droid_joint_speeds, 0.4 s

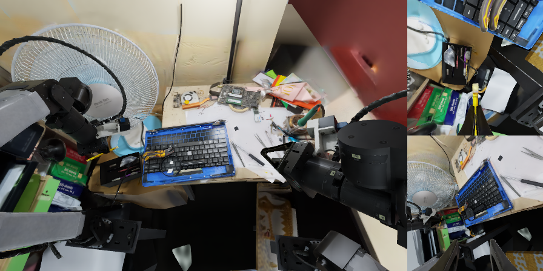R joints 42 45 53 -48 -2 69, 183 -136 239, 54 53 -65, -20 -67 -72, 38. L joints 8 84 63 -71 2 65, 231 338 104, -3 -4 -100, -84 -54 5, 4. Camera 27 -15 590, 50 8 -86, 9 -100 -4

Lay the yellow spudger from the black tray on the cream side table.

[0.54, 0.44, -0.72, 1.76, 0.05, 0.42, 0.60, -0.89, 0.29, 0.43, -0.10, 0.28, -1.38, 1.00]
